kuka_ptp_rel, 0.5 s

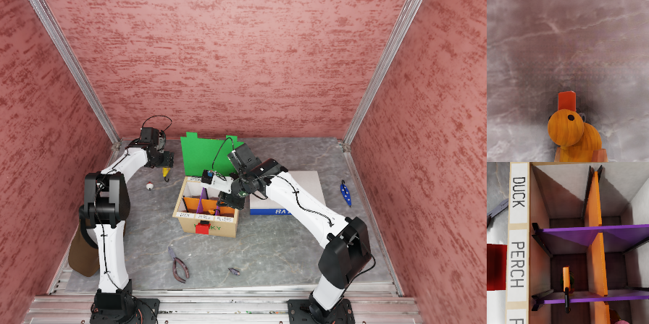R joints 38 97 92 -55 -26 -37, 279 11 217, 8 61 -79, 99 -13 1, 21. L joints 0 131 107 -35 -1 -1, 565 294 55, 50 0 -87, -1 -100 -1, 71. Camera -117 -56 892, 63 0 -77, 0 -100 1

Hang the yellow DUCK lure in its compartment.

R: PTP_REL {A1 0.00, A2 0.00, A3 -0.15, A4 0.02, A5 0.00, A6 0.00}
R: GRIP(21.7)
L: PTP_REL {A1 0.04, A2 2.37, A3 -0.16, A4 0.12, A5 0.20, A6 0.03}
L: GRIP(72.4)
